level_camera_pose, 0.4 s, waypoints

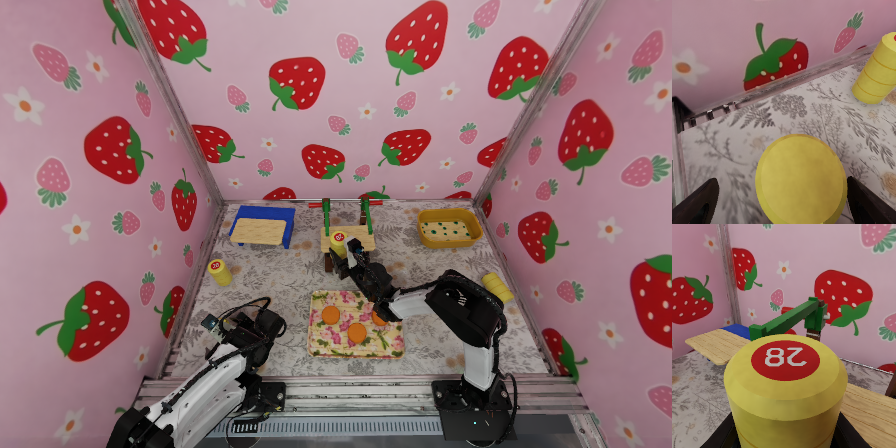R 8 714 497, -53 -2 84, 84 0 53, 56. L -333 808 257, -76 50 41, 47 -1 88, 94. Camera 893, 0 77 64, 100 0 0
R502678374447498584584500553056 L417702314424550541547499588094

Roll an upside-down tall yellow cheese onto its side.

R502681383446501584584500554045 L416710318425550545550498586095
